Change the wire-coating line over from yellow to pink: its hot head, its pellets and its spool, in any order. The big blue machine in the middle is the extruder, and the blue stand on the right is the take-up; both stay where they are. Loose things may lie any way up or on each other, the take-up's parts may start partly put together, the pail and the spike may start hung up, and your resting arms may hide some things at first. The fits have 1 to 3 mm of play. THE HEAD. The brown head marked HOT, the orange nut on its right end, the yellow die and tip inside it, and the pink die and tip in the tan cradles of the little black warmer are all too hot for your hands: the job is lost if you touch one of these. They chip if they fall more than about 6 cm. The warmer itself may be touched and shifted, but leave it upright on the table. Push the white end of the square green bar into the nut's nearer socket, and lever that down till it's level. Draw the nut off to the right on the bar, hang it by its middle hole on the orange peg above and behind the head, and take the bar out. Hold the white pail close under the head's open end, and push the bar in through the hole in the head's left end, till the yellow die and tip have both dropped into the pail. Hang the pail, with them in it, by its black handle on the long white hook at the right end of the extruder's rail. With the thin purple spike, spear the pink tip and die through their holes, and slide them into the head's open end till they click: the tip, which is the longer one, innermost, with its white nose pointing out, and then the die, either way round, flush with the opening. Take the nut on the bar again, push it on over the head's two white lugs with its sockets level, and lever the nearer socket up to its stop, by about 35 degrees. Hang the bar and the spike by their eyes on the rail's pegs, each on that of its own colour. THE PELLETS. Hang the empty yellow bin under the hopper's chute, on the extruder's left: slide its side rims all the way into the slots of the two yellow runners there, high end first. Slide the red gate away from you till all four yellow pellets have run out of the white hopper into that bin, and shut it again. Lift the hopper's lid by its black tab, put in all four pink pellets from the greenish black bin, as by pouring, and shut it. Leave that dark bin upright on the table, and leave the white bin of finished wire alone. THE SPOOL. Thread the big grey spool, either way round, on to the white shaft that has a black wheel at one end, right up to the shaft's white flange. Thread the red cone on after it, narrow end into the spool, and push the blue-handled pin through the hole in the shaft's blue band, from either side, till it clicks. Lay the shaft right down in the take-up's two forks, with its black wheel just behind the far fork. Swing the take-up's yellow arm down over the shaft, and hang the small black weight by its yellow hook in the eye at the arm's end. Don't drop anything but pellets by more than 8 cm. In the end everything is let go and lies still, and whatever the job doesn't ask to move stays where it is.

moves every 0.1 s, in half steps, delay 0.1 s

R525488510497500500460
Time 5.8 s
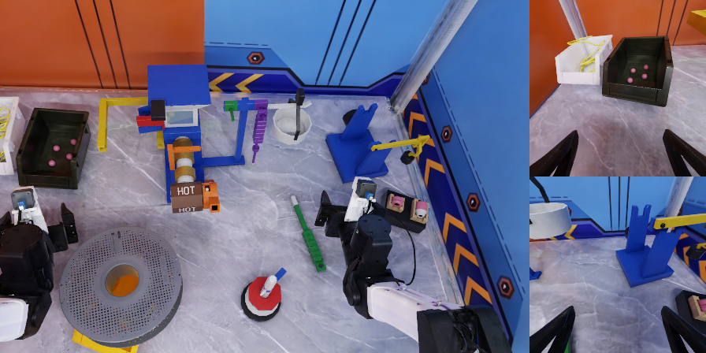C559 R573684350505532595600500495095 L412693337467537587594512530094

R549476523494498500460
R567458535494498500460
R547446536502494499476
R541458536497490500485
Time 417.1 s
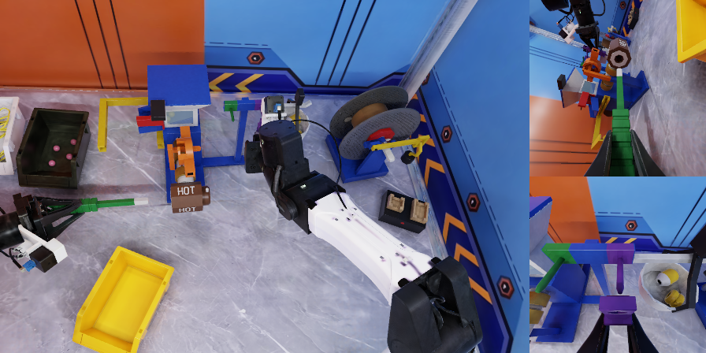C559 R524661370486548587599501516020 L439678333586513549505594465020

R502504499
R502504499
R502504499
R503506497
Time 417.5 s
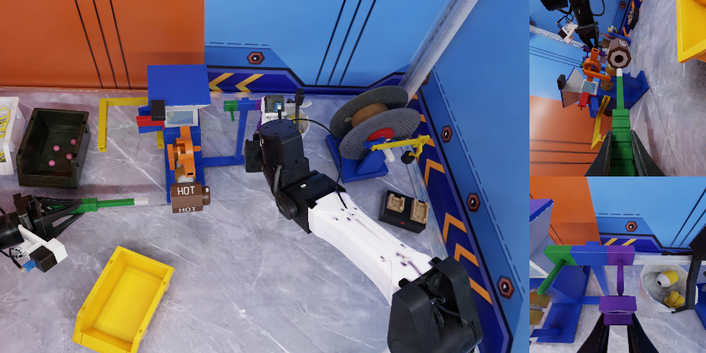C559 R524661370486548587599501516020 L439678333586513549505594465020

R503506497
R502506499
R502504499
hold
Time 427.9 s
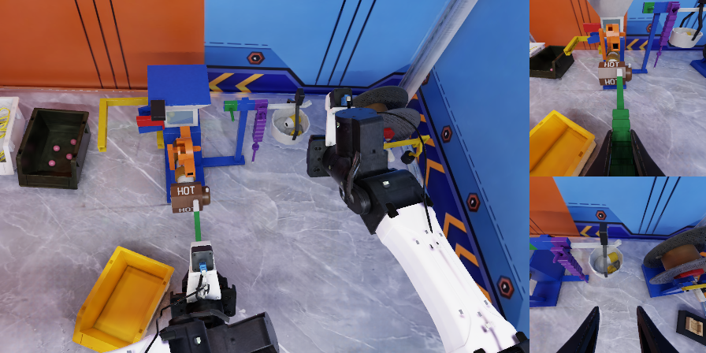C559 R551647358494561579599497510041 L496669305487542590599501514020

L490472525511496504490
L490472519512498505490
L491474513512498505490
L489476509511498506490
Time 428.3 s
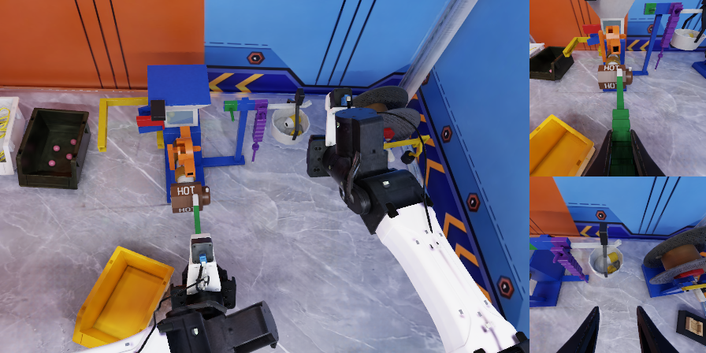C559 R551647358494561579599497510041 L496669308488541590599501513020

L485476507510496505490
L484478506510496505490
L484478506510496505490
L484478506510496505490
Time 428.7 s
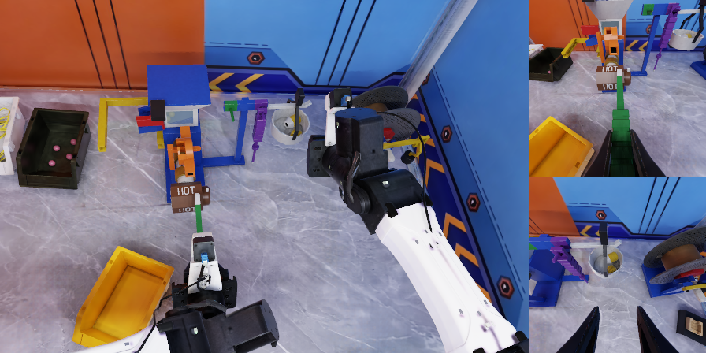C559 R551647358494561579599497510041 L496668308488541590599501513020

L487480506510494505490
L488484505508494503490
L493490504507496502490
L496494501
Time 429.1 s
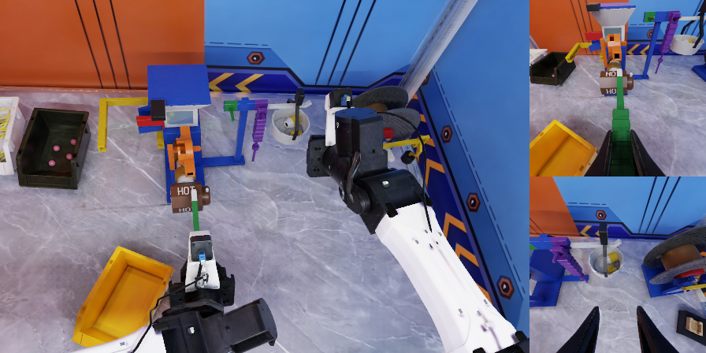C559 R551647358494561579599497510041 L495666309486538591599502514020

hold
hold
hold
hold
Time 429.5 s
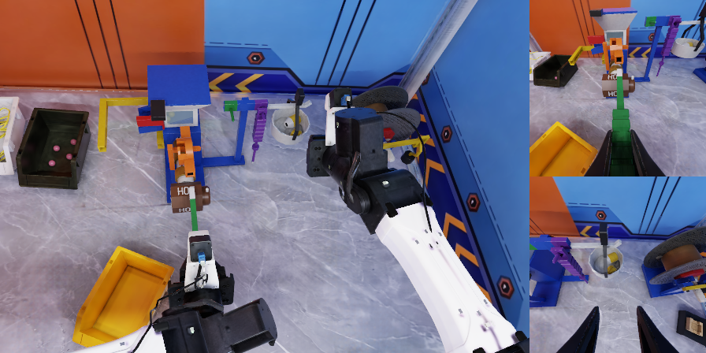C559 R551647358494561579599497510041 L494666309485537592599502515020

hold
L499494511
L497488521500500494490
L495486525
L501488523
L506494519
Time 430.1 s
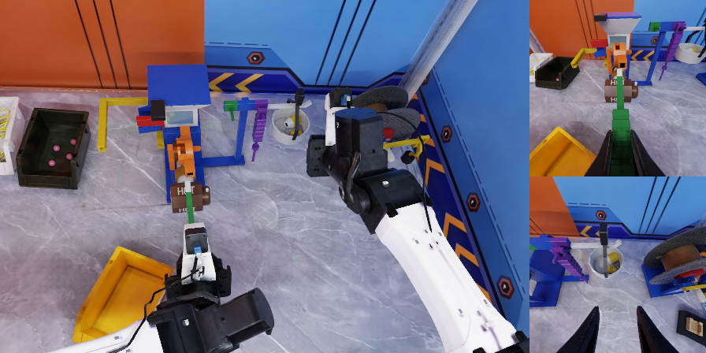C559 R551647358494561579599497510041 L492663312483535592598500518020

L510500512496506498490
L511504506496506498490
L511506501495506497490
L513506500495506497490
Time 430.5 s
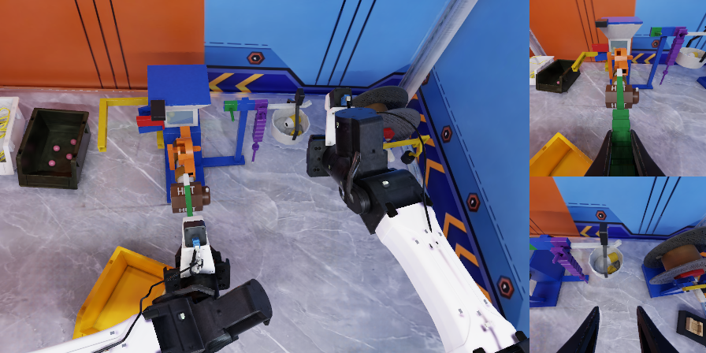C559 R551647358494561579599497510041 L492662314483534592598501518020

L511506498495506497490
L511506498495506497490
L510506499495506497490
L507506499496504495490
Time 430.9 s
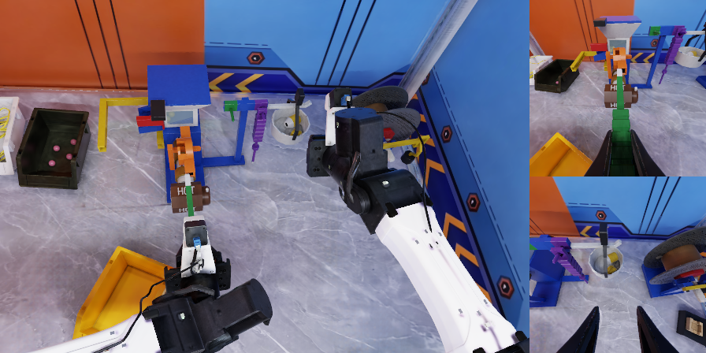C559 R551647358494561579599497510041 L493663314485536592599501516020

L506504500
hold
hold
hold
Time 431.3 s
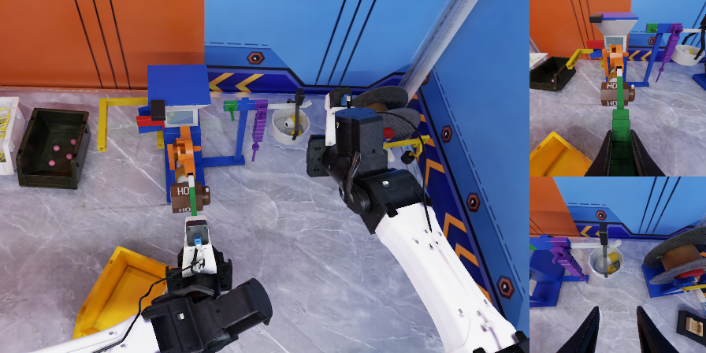C559 R551647358494561579599497510041 L494663314486537592599499515020

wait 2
L498498504
L498498507
L498496510
L499496511
L500494513
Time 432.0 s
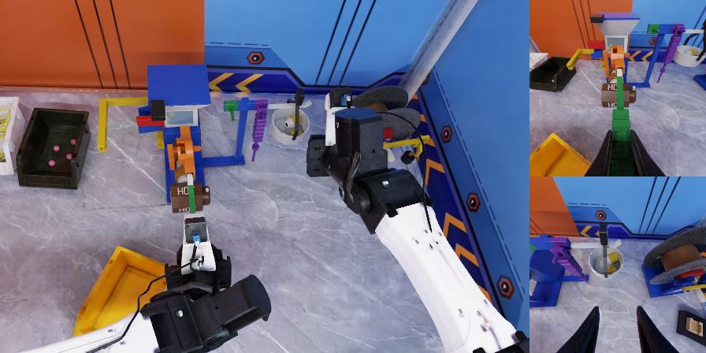C559 R551647358494561579599497510041 L493663315486537592599499516020

L502494514
L502492514
L502492517
L502490517
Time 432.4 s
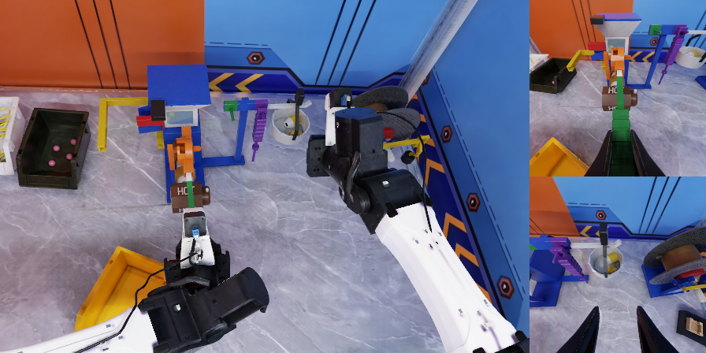C559 R551647358494561579599497510041 L492663317485537592599500516020

L504490517
L504490517
L506490519
L506490516
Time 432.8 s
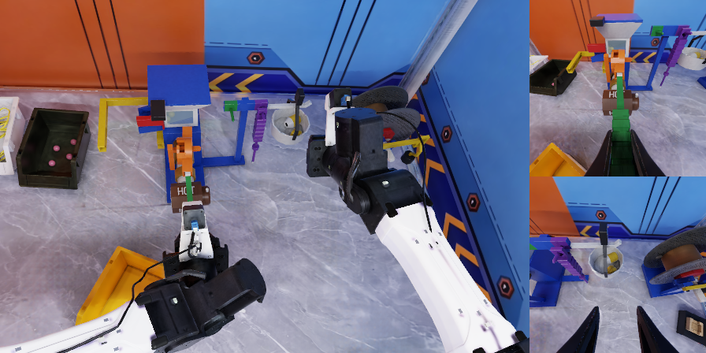C559 R551647358494561579599497510041 L492662320485537592599501516020

L506492516
L507492518
L507492518
L508492512
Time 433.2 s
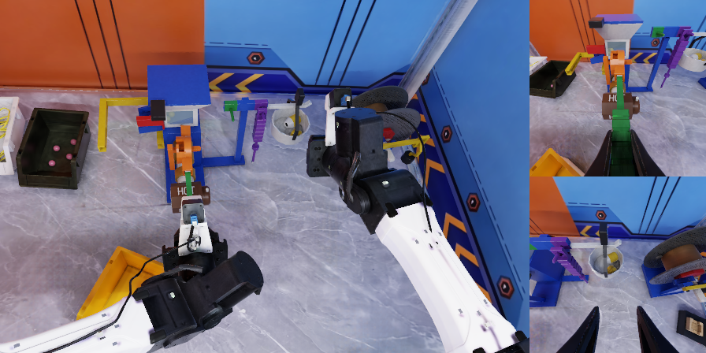C559 R551647358494561579599497510041 L491662322485538591599501516020

L509494508
L508494506
L508494506
L508494506
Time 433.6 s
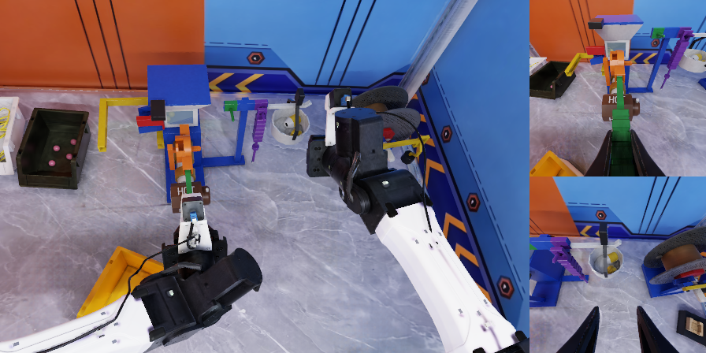C559 R551647358494561579599497510041 L491662322486538592599501515020

L510496505
L508496503
L507496505
L505496503
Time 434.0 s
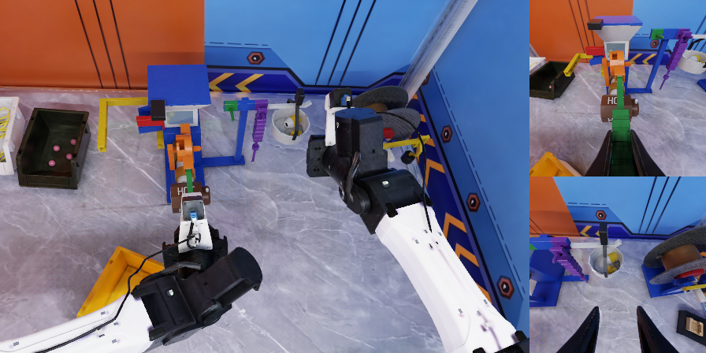C559 R551647358494561579599497510041 L492661323486537592599500515020

L505498503
hold
hold
hold
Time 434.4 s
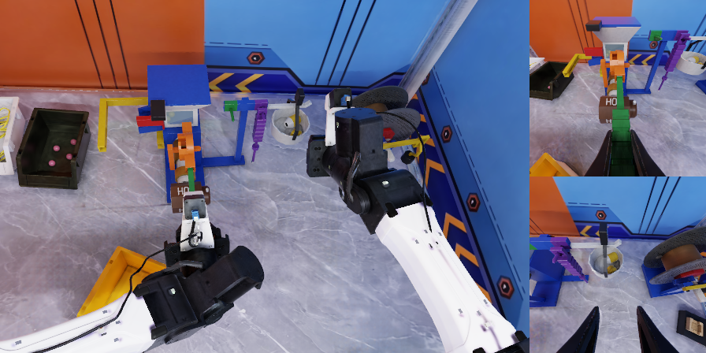C559 R551647358494561579599497510041 L492661323486537592599499515020

hold
L508500488500500503490
L515500474
L527500479
L532498485
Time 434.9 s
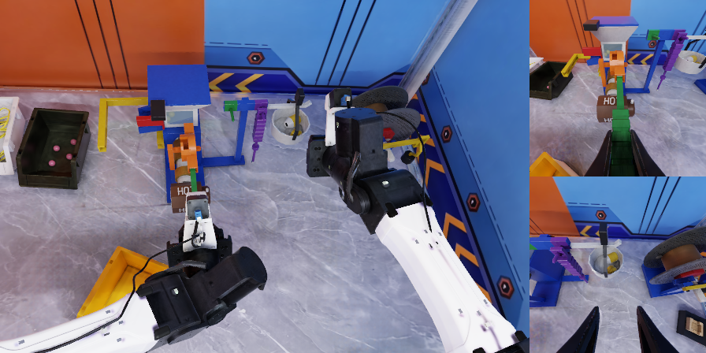C559 R551647358494561579599497510041 L496661322488538592599499513020

L529498496502496506490
L527498501502494506490
L526498499504494507490
L528496499504494505490
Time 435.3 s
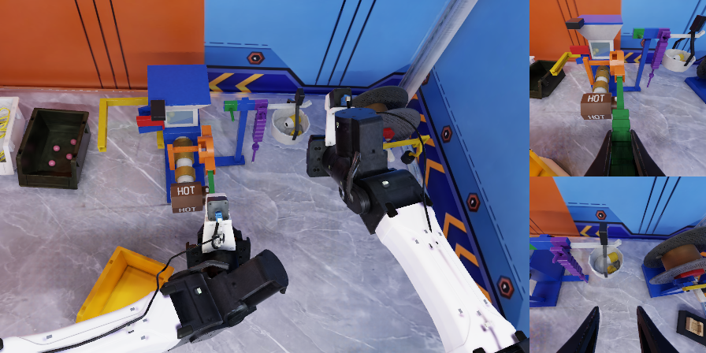C559 R551647358494561579599497510042 L503661323489538592599499513020

L538510486508496503490
L550522475511498501490
L536522474511498501490
L529532467510498502490
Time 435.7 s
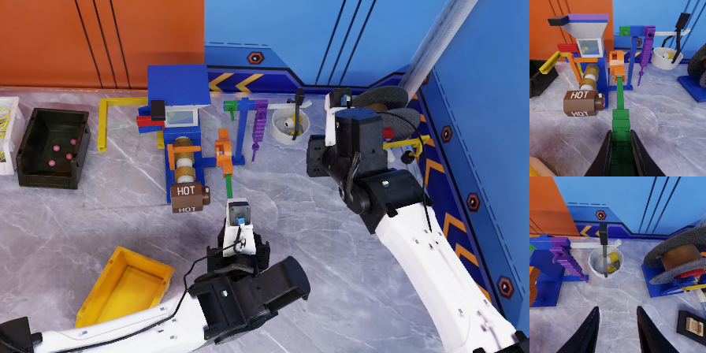C559 R551647358494561579599497510042 L512665320491537592600499510020

L520534462510494502490
L517538456511494504490
L515546453510492505490
L503542455508490506490
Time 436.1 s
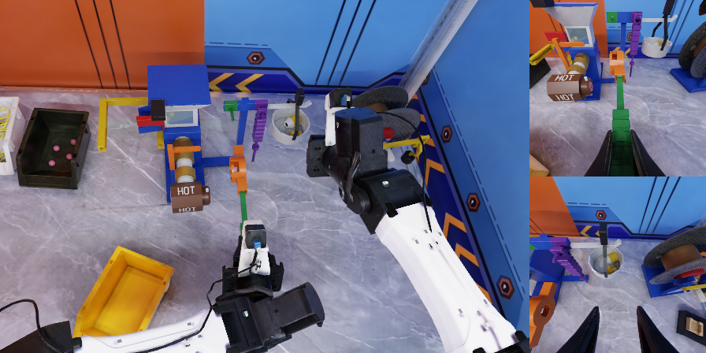C559 R551647358494561579599497510042 L518672314492536593600499508020

L494532463510488505490
L487524469510486505490
L483518475508488506490
L480510480508490506490
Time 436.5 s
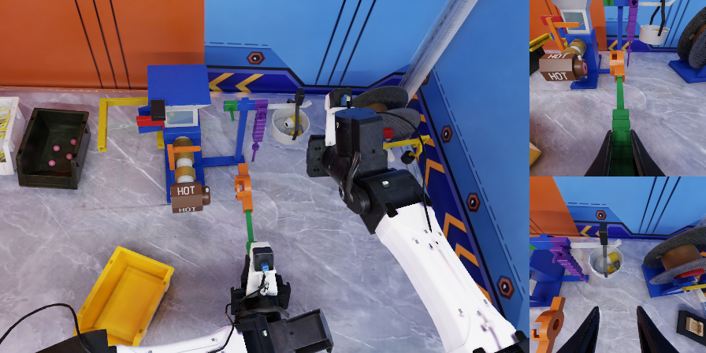C559 R551647358494561579599497510042 L521678309490536593599497511020

L470504486508492509490
L464498492508492509490
L459498493509494511490
L455498491508494512490
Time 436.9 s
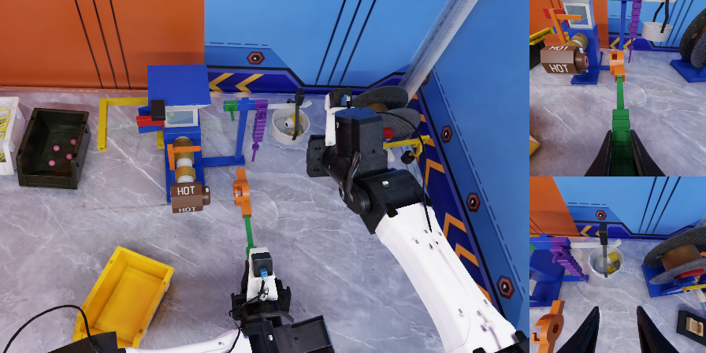C559 R551647358494561579599497510042 L521680308489536593599496513020

L451496492508494512490
L458486494508496509490
L461482494509496508490
L466476495510496505490
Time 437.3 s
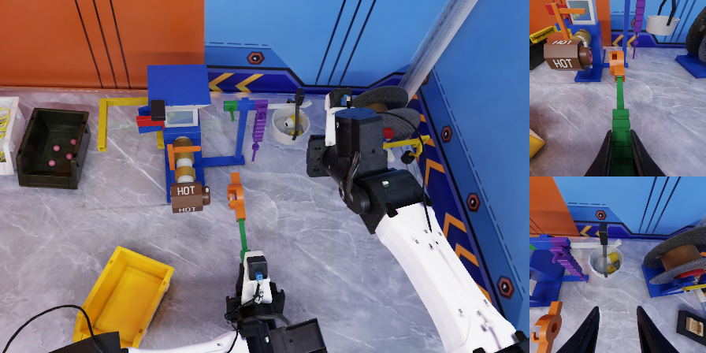C559 R551647358494561579599497510042 L518683308488537592599499514020

L472470495510496505490
L473470497510496505490
L472470495510496505490
L472470495510496505490
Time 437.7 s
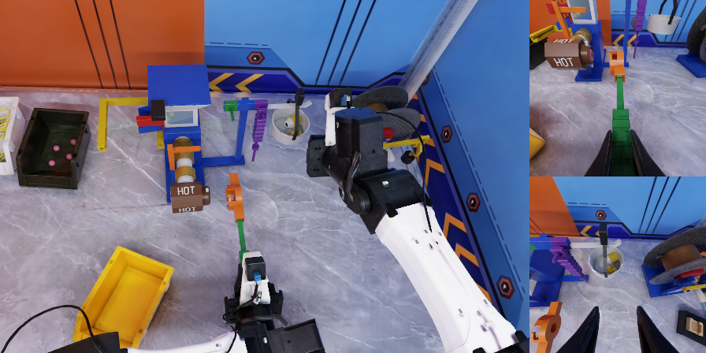C559 R551647358494561579599497510042 L517683308488536592599499514020

L475474495508496506490
L480484499505498506490
L489498499502498506490
L493506498
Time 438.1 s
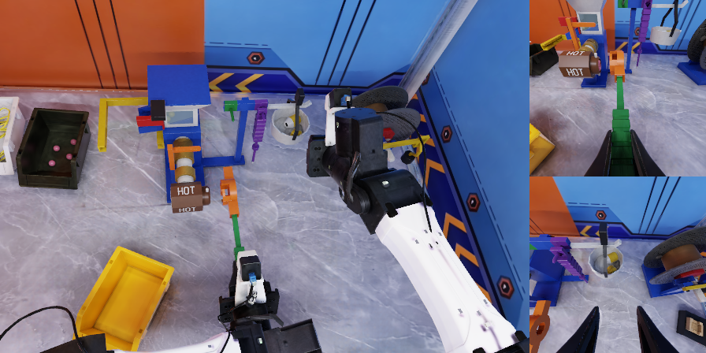C559 R551647358494561579599497510042 L514679307486533593599499515020

L499506498
L502504499
L503504500
L503504500
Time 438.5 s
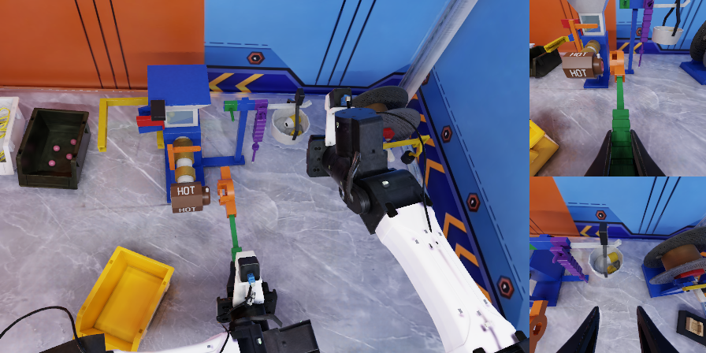C559 R551647358494561579599497510042 L514679307485532593599500516020

L504504499
L504504499
L504504499
L504504499
L504504499
L503504500
L503504500
L504504502
L503504500
L503504500
L503504500
L494504500497500503490
L486504496497498505490
L482504494495498507490
L478504493497498508490
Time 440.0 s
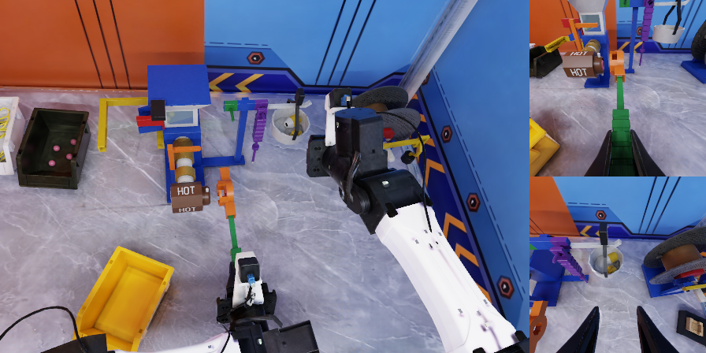C559 R551647358494561579599497510042 L513679307484533593599502516020

L479504494495498507490
L479502494497498505490
L480500496
L486496496497500497490
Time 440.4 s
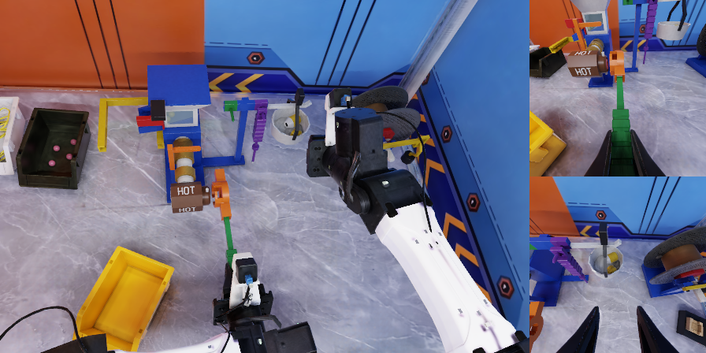C559 R551647358494561579599497510042 L511680307482533593598505517020

L489492496498502494490
L489492496498502494490
L490490498498500494490
L493486498498500494490
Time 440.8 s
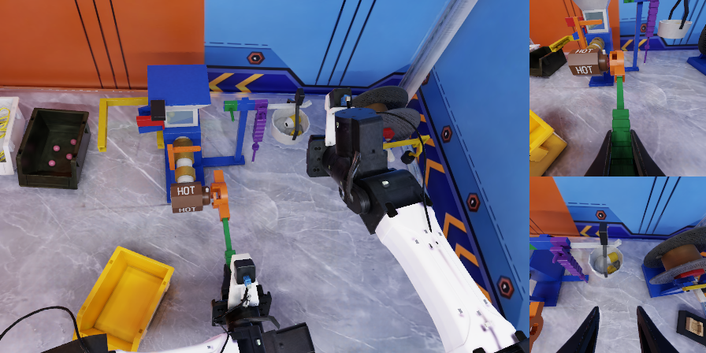C559 R551647358494561579599497510042 L511681307482533593598505517020

L493486498498500494490
L493486498498500494490
L493486498498500494490
L493488498
L493494498
L493502498
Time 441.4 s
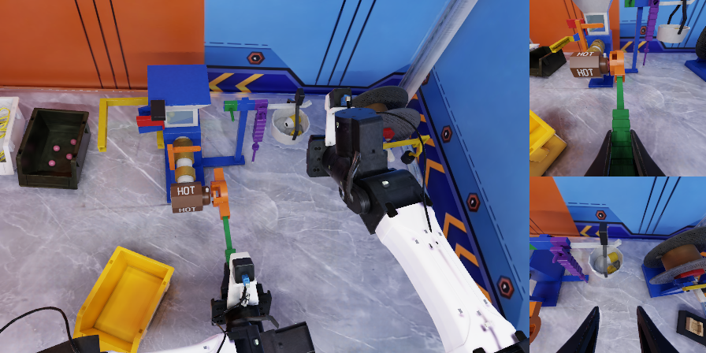C559 R551647358494561579599497510042 L511678306484533593599501517020

L495510497
L496510498
L499506498
hold
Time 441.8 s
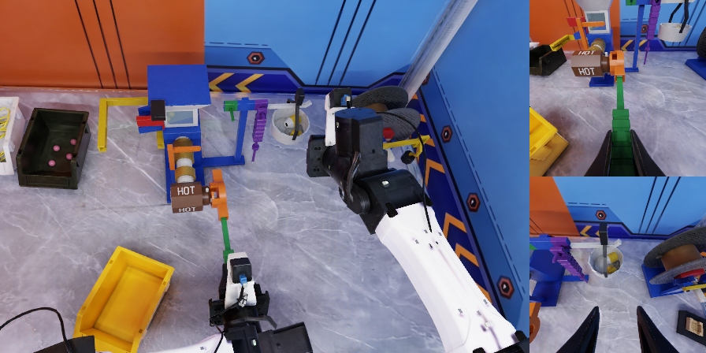C559 R551647358494561579599497510042 L510679306484535592599502517020

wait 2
L498500501
L496500501
L492498499
L490498498
L493494498
L494490500
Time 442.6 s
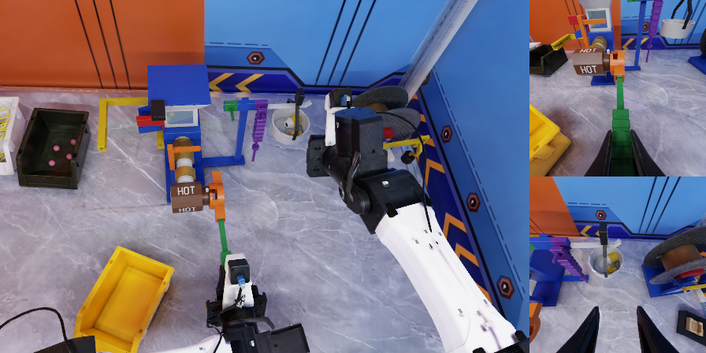C559 R551647358494561579599497510042 L509679306483535592599503517020

L489492499
L486494499
L483494499
L483496499
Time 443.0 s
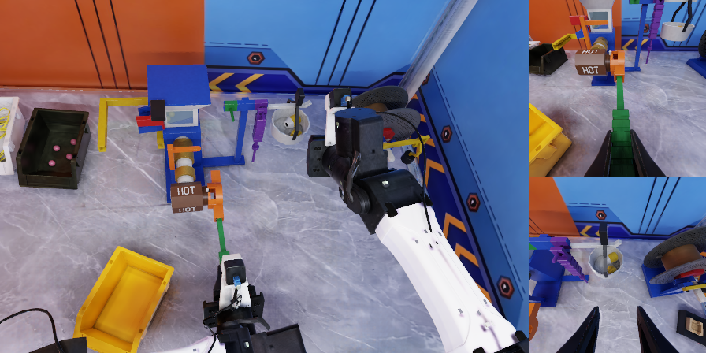C559 R551647358494561579599497510042 L508679305485535593599501516020

L483496499
L484498500
L486498499
L486498499
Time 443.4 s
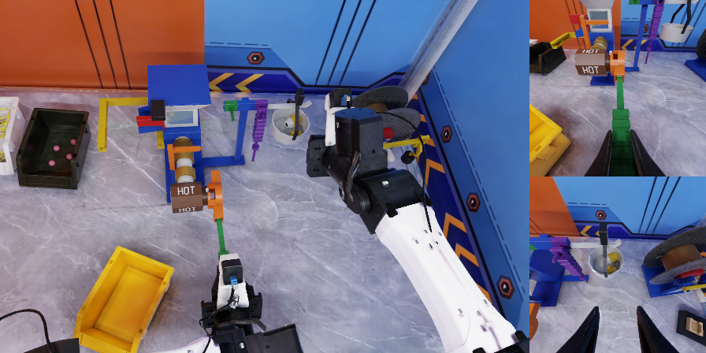C559 R551647358494561579599497510042 L508679305486535593599499516020

L484498500
L486498499
L486498499
L486498499
L486498499
L484500500
L482500500
L480500499
L477500498
L479500500
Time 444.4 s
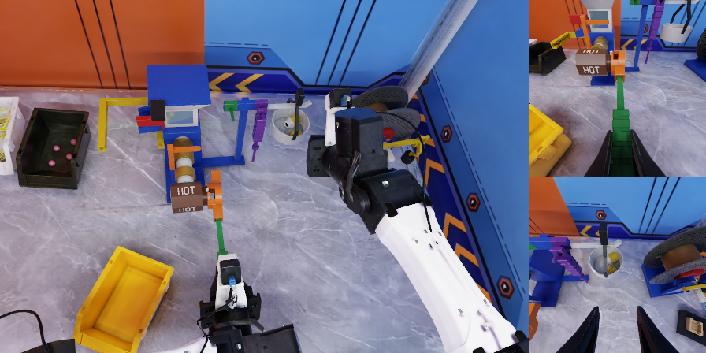C559 R551647358494561579599497510042 L507678305486535593599499515020

L480500499500496506490
L482500500500496506490
L482502500500496506490
L483502499500496506490
L482502500500496506490
L483502499500496506490
L483500499500496506490
L489482502487498503490
L494464505472498501490
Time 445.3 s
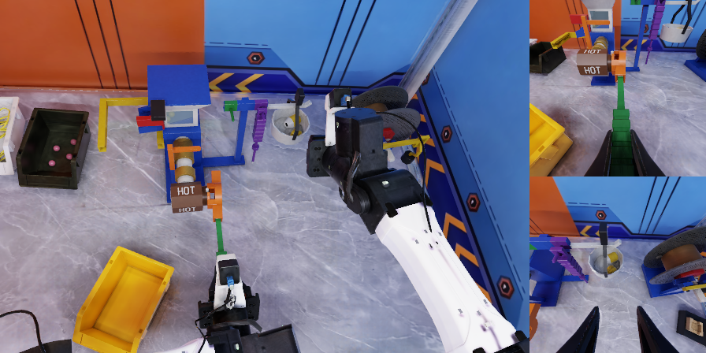C559 R551647358494561579599497510042 L506678305486536592599499515020

L494448508459498498490
L495440510454498495490
L496440511452500494490
L493436514454502495490
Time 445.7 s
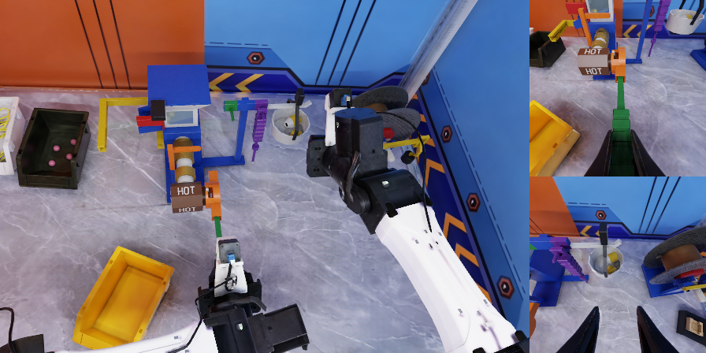C559 R551647358494561579599497510042 L507673306487556581599500516020

L490422519456502495490
L488408526461502497490
L488402532469502498490
L483392536477504498490
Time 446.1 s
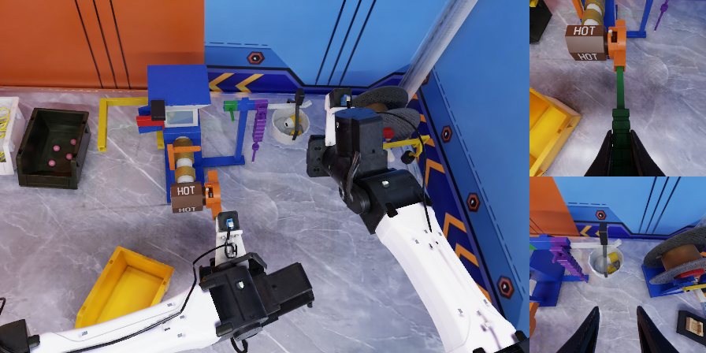C559 R551647358494561579599497510042 L507671306488580559598502518020

L480386541487506498490
L478378545496506495490
L480380544510506494490
L483382544522504492490
